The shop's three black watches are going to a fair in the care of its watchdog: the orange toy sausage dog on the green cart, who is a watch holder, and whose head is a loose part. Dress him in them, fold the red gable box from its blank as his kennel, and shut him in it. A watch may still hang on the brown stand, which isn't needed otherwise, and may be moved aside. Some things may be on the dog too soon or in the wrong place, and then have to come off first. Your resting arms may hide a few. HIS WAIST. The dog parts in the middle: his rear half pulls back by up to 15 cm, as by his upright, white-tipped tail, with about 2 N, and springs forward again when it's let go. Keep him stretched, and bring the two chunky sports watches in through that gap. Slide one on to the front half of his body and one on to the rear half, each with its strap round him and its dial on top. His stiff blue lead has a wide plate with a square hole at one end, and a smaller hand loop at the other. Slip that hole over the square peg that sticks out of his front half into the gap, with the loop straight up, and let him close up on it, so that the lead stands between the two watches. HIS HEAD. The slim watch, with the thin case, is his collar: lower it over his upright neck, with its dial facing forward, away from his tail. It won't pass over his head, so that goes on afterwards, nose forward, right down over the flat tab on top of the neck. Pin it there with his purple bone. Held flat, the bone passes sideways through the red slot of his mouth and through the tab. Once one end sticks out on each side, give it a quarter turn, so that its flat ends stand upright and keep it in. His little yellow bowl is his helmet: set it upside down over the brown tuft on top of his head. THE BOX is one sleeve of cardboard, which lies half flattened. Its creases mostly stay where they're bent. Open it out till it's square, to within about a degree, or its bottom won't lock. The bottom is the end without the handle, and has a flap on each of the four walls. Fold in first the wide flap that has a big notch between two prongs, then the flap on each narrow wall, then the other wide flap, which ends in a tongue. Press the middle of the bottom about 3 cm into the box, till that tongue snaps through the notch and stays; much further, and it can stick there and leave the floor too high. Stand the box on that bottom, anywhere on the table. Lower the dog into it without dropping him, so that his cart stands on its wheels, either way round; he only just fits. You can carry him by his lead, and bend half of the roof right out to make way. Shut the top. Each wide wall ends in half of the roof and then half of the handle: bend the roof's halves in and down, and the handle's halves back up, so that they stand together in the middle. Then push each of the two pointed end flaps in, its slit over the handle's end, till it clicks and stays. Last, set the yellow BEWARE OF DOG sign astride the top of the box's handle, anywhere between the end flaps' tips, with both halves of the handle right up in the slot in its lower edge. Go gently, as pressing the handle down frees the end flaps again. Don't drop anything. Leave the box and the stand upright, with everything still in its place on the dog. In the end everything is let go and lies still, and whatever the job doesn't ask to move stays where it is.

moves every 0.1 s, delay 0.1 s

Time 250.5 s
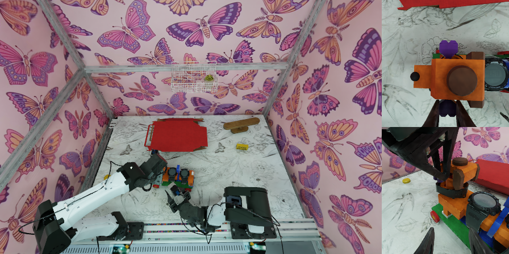C551 R470701317437519575576497564043 L454694331503589546599503488021

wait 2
L500499501500500495490
L500499500499501490490
L500499500499501484490
L500500497498502479490
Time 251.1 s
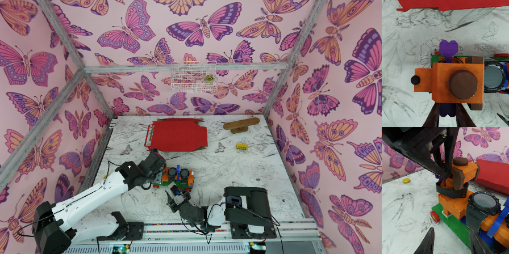C551 R470701317437519575576497564043 L454694331509589544599495489021

L502500497498503476490
L505500498499503474490
L507500498499504474490
L507500498499503474490
